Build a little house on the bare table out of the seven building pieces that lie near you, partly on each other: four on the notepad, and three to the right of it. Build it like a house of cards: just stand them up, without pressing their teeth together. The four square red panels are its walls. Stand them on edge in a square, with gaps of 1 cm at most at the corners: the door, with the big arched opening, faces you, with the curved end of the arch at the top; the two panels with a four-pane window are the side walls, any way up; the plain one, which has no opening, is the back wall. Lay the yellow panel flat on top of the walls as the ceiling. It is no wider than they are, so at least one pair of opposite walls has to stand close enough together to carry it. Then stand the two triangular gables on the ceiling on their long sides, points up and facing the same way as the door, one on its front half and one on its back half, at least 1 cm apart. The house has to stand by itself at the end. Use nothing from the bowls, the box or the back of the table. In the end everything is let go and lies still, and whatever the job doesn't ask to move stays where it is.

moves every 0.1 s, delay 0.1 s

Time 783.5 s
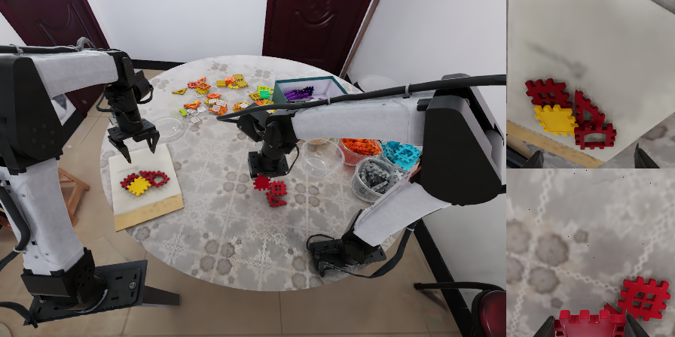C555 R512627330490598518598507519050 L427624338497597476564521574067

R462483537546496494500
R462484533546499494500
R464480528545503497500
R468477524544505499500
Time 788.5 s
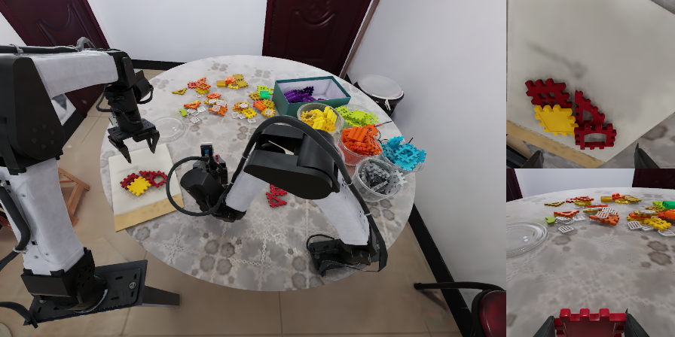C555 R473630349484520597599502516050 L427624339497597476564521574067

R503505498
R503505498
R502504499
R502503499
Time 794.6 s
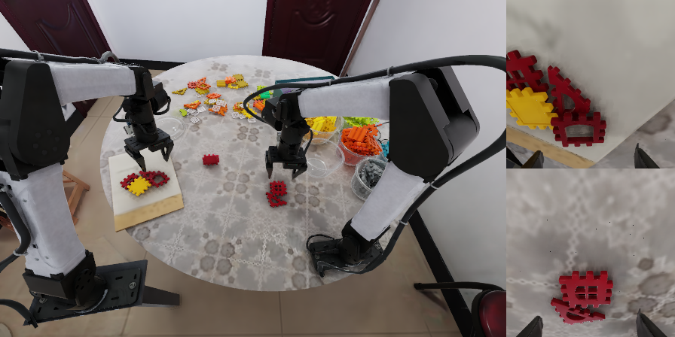C555 R531631331499599483600501500070 L437629335497597476564521574067

R499504498
R500501498
R501501498
R501501498
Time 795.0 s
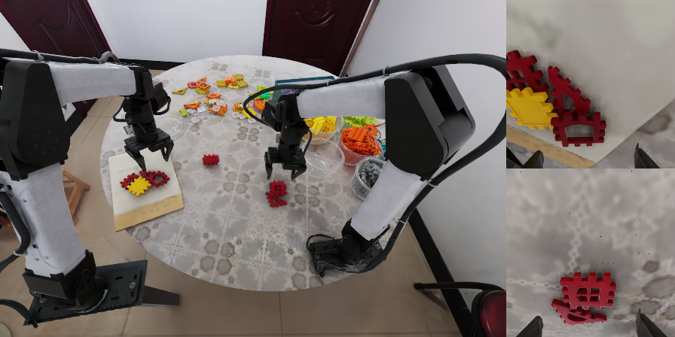C555 R531632330498598482600502501070 L437629335497597476564521574067

R502501498
R502501498
R502501498
R501501498
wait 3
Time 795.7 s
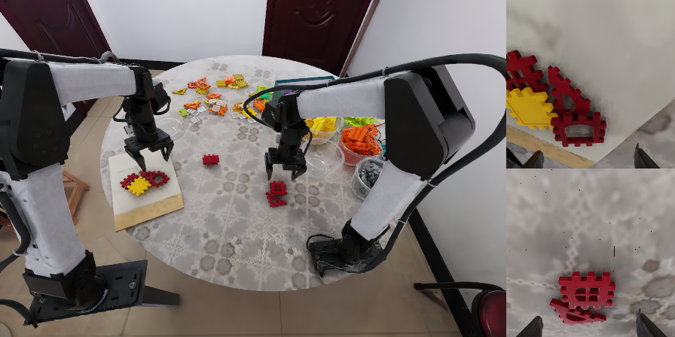C555 R531632330499598481600501501070 L437629335496597476564521574067

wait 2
L499503497499501502500
L497505494499501504500
L496507491499501504500
L497507490498501504500
L500506491498501503500
L501507492
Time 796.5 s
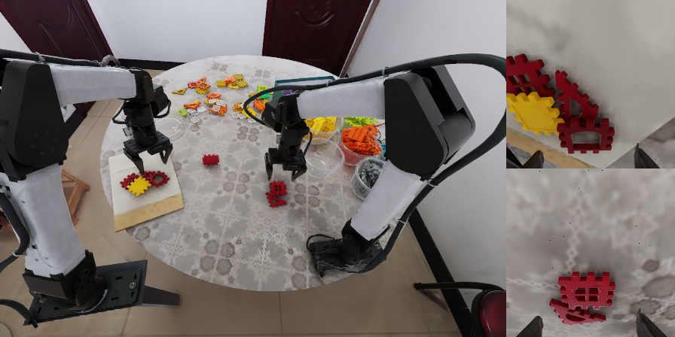C555 R531632330499598481600501501070 L436631333493597476564523573067

L502508492
L502507492
L502505494
L501503495
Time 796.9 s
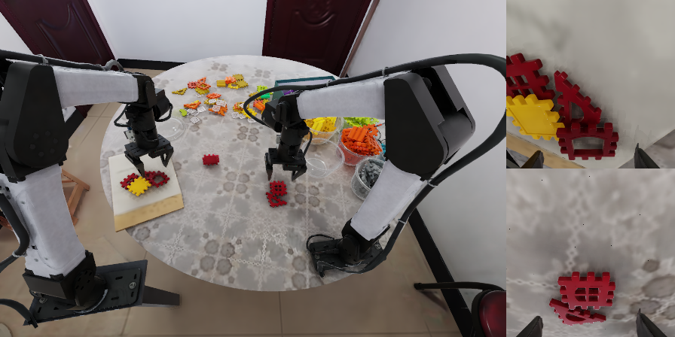C555 R531632330499598481600501501070 L436633332492597475564524573067

L501502496
L501501496
L501501496
L501502496
L501502497
L501501498
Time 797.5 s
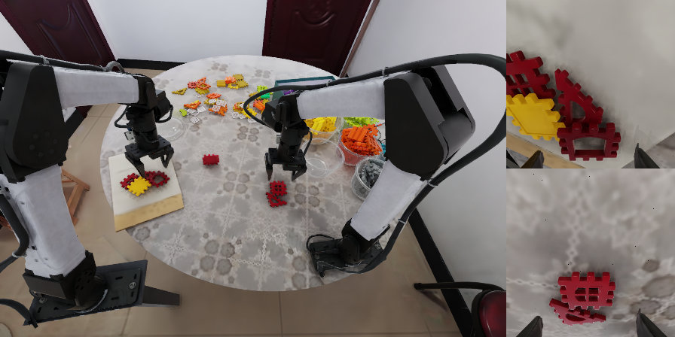C555 R531632330499598481600501501070 L436633331492596475564524573067

hold
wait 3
L499506498498500500500
L499511497
L498513497
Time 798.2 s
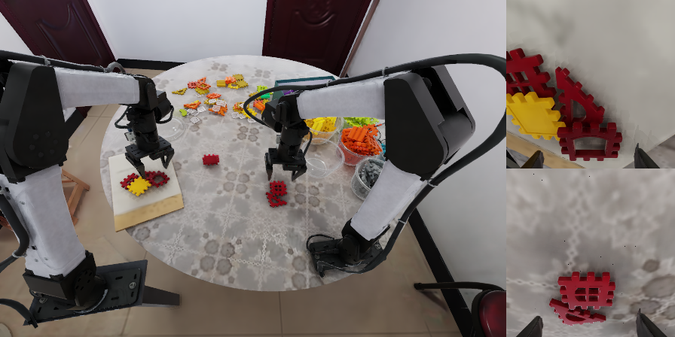C555 R531632330499598481600501501070 L436634331492596475564525573067

L497513496497500500500
L495513497497499500500
L495512497497499500500
L496512497496500500500
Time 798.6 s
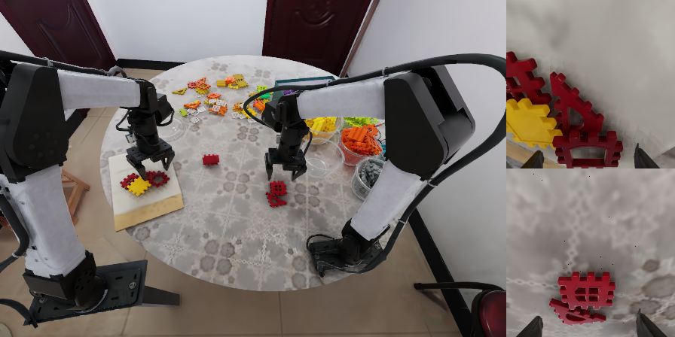C555 R531632330499598481600501501070 L436636330492597476564524573067

L496512497496500500500
L498509498498500500500
L499507498498501500500
L499506498
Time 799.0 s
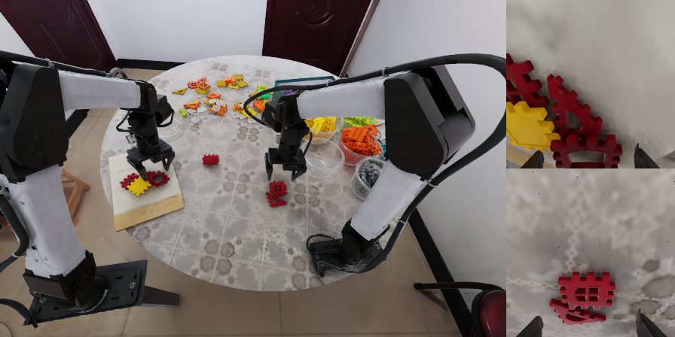C555 R531632330499598481600501501070 L436636331492597476564524573067

L498505499
L498505499
L498505500
L498505500
L498505500
L499505500
L500504500
L500502501
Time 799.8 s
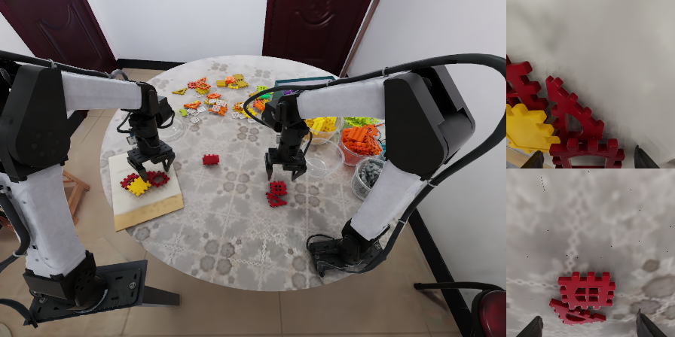C555 R531632330499598481600501501070 L436637330492596475564525573067

hold
hold
L500501501500500499495
L500501501500500499495
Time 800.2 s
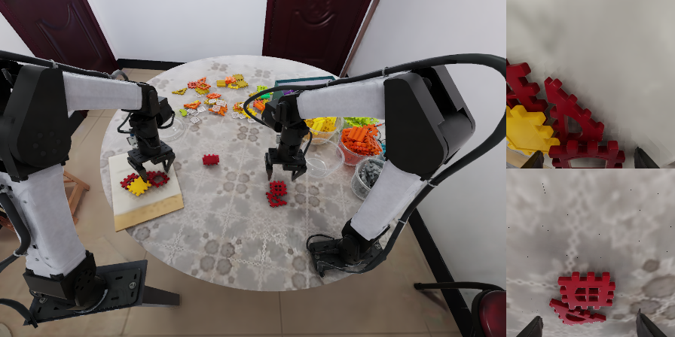C555 R531632330499598481600501501070 L436638330492596475564525572066

L500500500500500500494
L499500500500499500494
L499500500500499500494
L499500499500499500494
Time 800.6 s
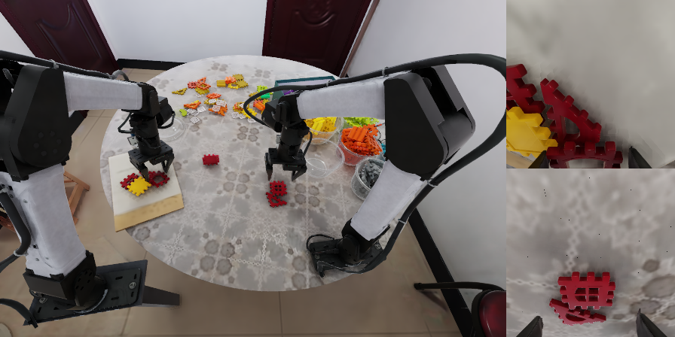C555 R531632330499598481600501501070 L436638330492596475565524572057

L499500500500499500494
L500499500500500500494
L500499500500500500494
L500499500500500500495
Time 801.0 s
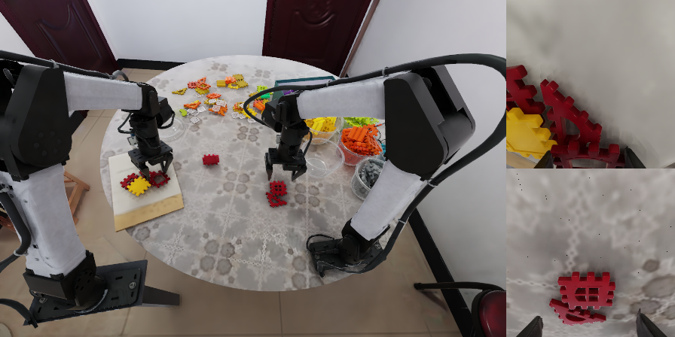C555 R531632330499598481600501501070 L436638330492596475565524572051

L500499500500500500495
L500499500500500500507
hold
L501491502503500499500
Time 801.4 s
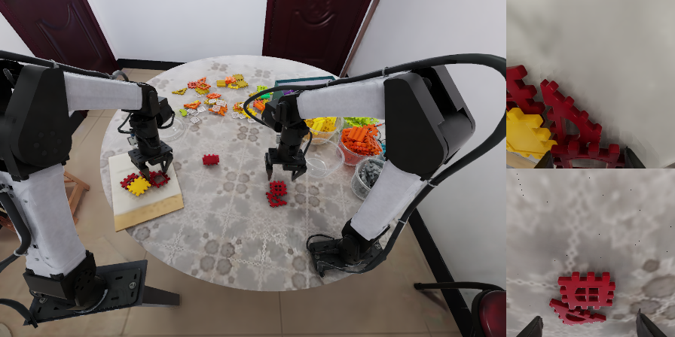C555 R531632330499598481600501501070 L436638330492596475565524572051

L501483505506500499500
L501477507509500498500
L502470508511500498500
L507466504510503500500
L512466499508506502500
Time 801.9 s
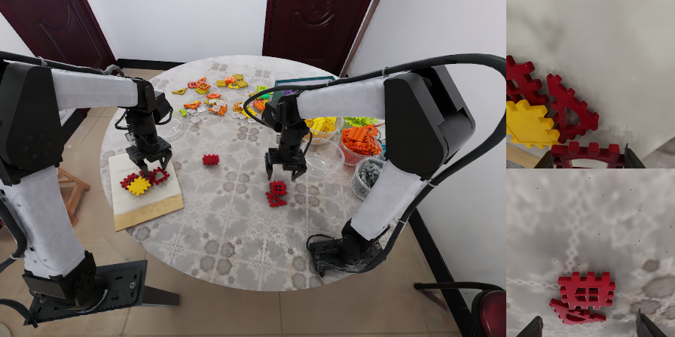C555 R531632330499598481600501501070 L436634332493598480565520573051

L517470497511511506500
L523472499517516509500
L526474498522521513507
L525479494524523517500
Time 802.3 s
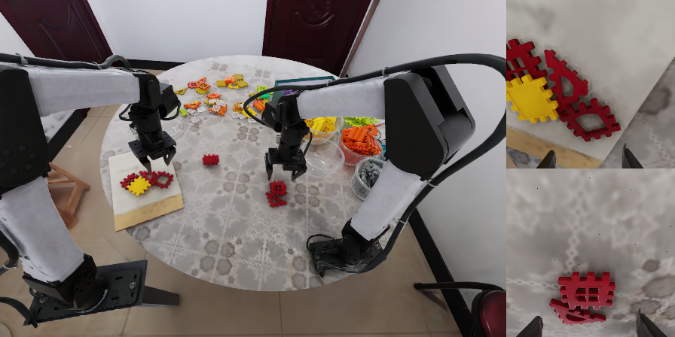C555 R531632330499598481600501501070 L442627331486599492573516566048

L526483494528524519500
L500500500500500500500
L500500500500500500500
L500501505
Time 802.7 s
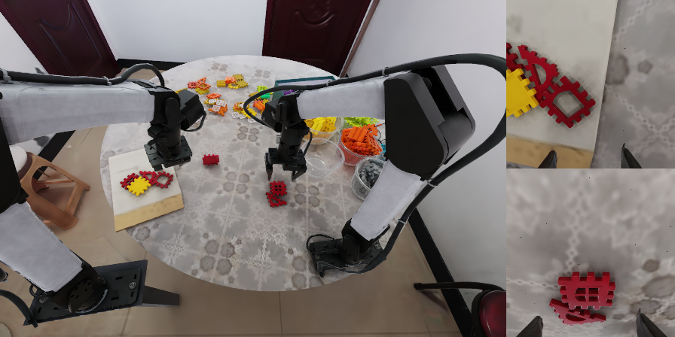C555 R531632330499598481600501501070 L448625329476597510582514555046

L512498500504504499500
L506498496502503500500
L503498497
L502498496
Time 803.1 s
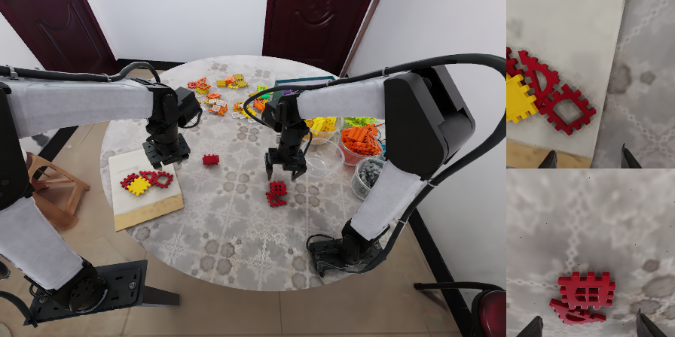C555 R531632330499598481600501501070 L449625331477597511582513556046

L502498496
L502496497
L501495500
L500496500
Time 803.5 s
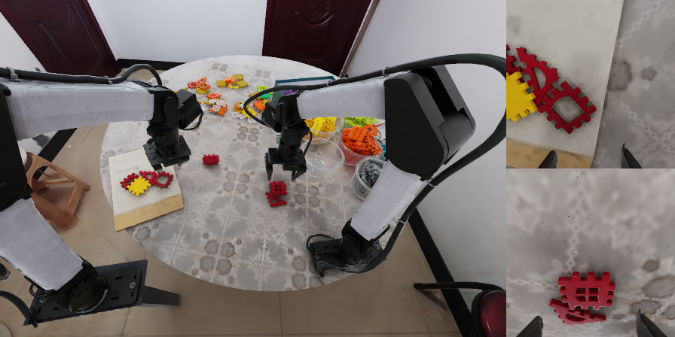C555 R531632330499598481600501501070 L449626330477597511583513555046

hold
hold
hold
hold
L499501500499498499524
